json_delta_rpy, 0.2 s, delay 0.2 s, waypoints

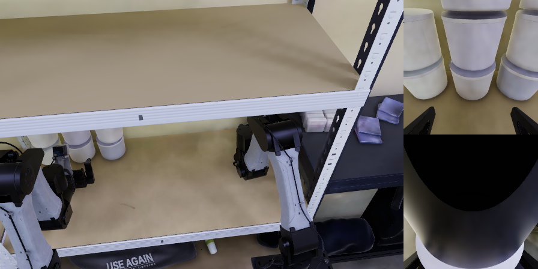R 497 -349 41, 81 -57 -12, -57 -82 2, 87. L 389 298 70, 97 -1 -24, -1 -100 0, 94. Camera -346 -19 880, 71 -9 -70, -13 -99 0

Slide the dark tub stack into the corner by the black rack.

{"right": {"position": {"x": -1.0, "y": -2.1, "z": 0.3}, "rotation": {"roll": -0.1, "pitch": -0.2, "yaw": -0.3}, "grip": 1.00}, "left": {"position": {"x": -0.1, "y": 0.0, "z": -0.2}, "rotation": {"roll": -0.2, "pitch": 0.1, "yaw": 0.3}}}
